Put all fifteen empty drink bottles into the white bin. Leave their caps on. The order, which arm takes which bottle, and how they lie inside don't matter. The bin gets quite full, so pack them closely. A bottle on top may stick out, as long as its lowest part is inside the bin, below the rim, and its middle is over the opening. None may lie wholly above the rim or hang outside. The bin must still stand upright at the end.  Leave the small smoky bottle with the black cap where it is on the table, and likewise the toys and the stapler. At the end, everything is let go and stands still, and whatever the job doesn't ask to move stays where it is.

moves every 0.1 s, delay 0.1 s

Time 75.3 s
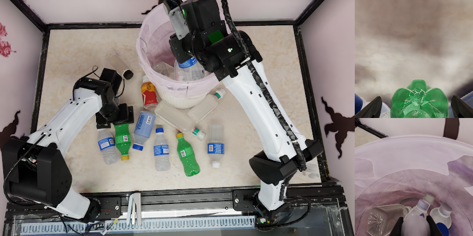C578 R501625338463570561584497555029 L447685285504598481598500519084

R504520496495500494490 L502502498500501500487
R504517496496500494490 L502502498500501500487
R504516496496500494490 L501502498500501500492
R504515496496500494490 L501502499
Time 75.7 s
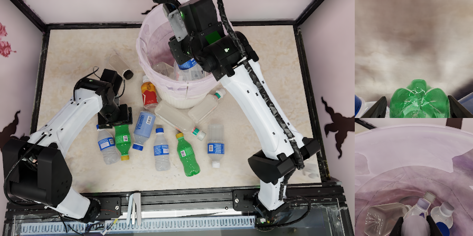C578 R501627338464571560584496555029 L447686284504598481598500518072

R504515496496500495490 L501502499
R504514496497500495490
R504511497498500496514 L500501499500500500460
R503509498498499496512 L500500500500500500460
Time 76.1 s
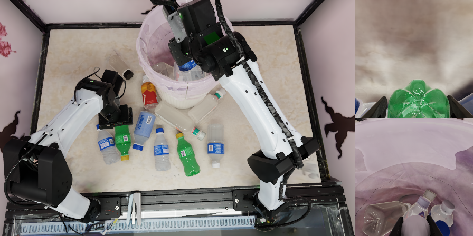C578 R501629337466573559583495555029 L447686284503598481598500518058

R503504499499500498510 L500500500500500500460
R502501500 L500500500500500500460
R501498500 L500500500500500500460
R501498500 L500500500500500500460
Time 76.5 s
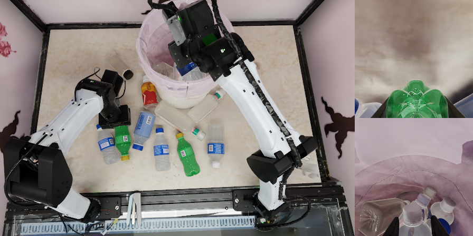C578 R502631337467575558583494555040 L447686284503598481598500518057

R501497500 L499498497498500501490
R501497499 L498496493496499501490
R501491497 L498486489494499502490
R502486494501500502500 L498477485492499502490
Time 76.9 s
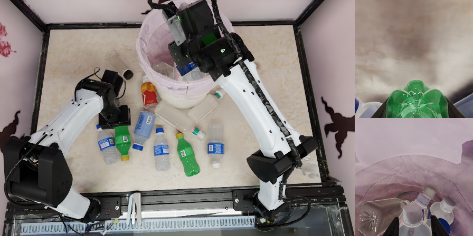C578 R502631337467575558583494555040 L447686283503598479598501518057

R506471486502500504500 L499455486492500502490
R509455479504500506500 L500437487494500502490
R518441466504501508500 L495425480497501501490
R524432458505502509500 L490420470500501500490
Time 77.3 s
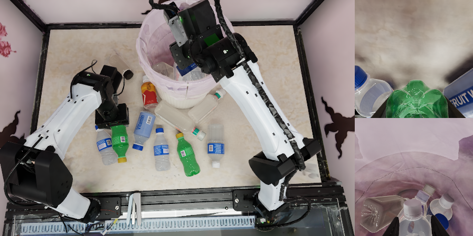C578 R504626333467574558583494555040 L448673282502597474598503518057

R532441447502503508500 L489433473503500499490
R537456442498503506500 L491448483507500498490
R532476452496503504500 L494470492505500499490
R524487465496502503500 L495484497
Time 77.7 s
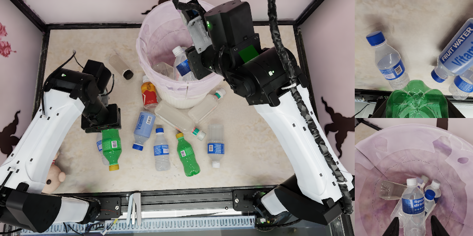C578 R514610317465571561585496553040 L446657276503598479598500518057

R514496482497502502500 L496489499
R507499491497501502500 L496490500
R503497495498501503500 L496490500
R502495495499501503500 L497490501
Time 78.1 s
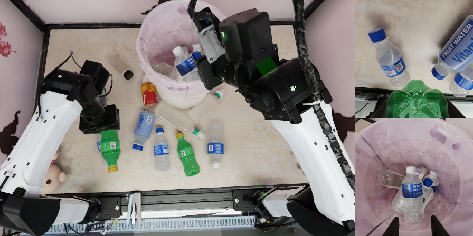C578 R517610313466572560585496553040 L446657275503598479598501518057

R502494496499501503500 L497491501
R502494496499501503500 L498493500
R502494496500500503500 L499495499
R502493497 L500497499
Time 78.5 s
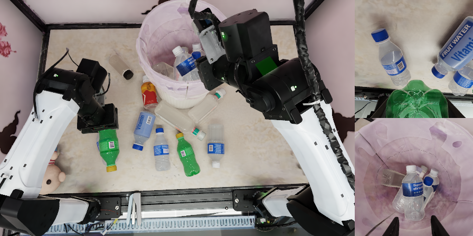C578 R518610313466573559585498552040 L445655275504598480598500518057

R501493497
R500495498
hold
R499502501
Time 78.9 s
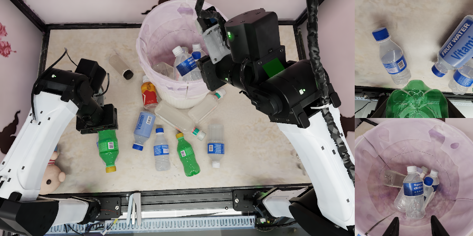C578 R518608312464572560585499552040 L445655275504598480598500518057

R499502502
R499502502
hold
R499500502
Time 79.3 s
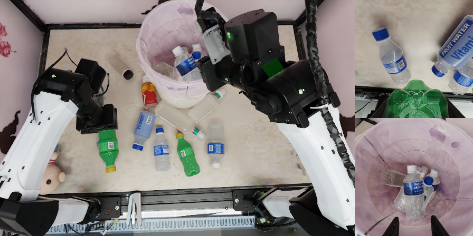C578 R518609312464572559585499552040 L445655275504598480598500518057

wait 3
R509492509502508505500 L510493515508500495490
R519483517503516509500 L519486529515500490490
R543475528504528514504 L531466545527502485490
R562468533504536518500 L540449554534503481490
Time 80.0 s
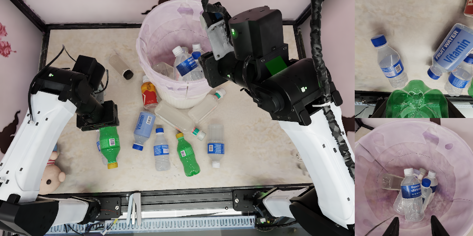C578 R521607315465570562589503546041 L447652280507599488598495518057

R577476533502541518506 L543433553537504479490
R582485528498543518500 L546425549538506478490
R575511519491540517505 L544421541536507479490
R568530514485537516500 L543418536535508479490
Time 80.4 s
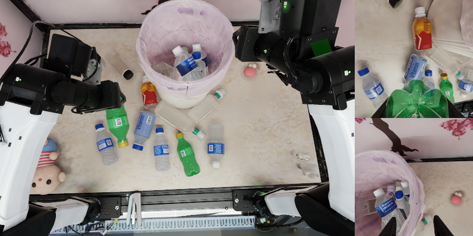C578 R548602327483565574597522502048 L459629296528592528595470505057

R552559507475532516505 L542413530535509479490
R540583503468528517500 L542409526536509479490
R520599495462522519500 L542404521537511479490
R506603487460519521500 L543399519538512478490
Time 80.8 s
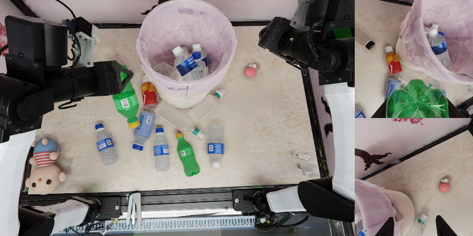C578 R564619331494579560588533466053 L470603303545572553588456484057

R488597479460516523506 L545398521540513479490
R476592474460515524506 L547399523542513480490
R466585468460513523506 L554419535540513484490
R461581465459513522500 L560440548537513488490
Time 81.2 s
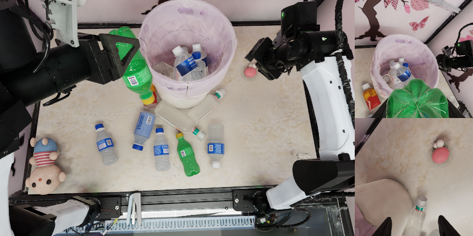C578 R560647327481594530574533441060 L481574306562538568577453456057

R468565468467508515500 L565480561527511493490
R476551473475503508500 L566508566520509497490
R486530479484500503500 L554525552511507499490
R493516485489500501500 L542526538506505500490
